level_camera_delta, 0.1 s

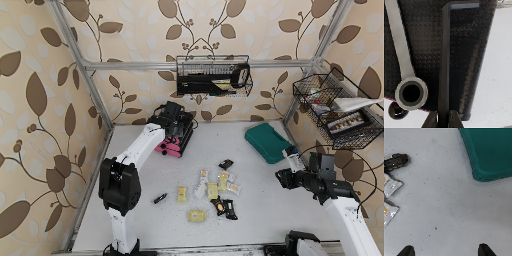R 373 670 390, -14 74 66, 97 -3 24, 55. L -90 648 607, 3 78 63, 100 2 -7, 9. Camera 870, 0 72 69, 100 0 0

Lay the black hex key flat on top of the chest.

R526519489495513502501 L506495548517463497491
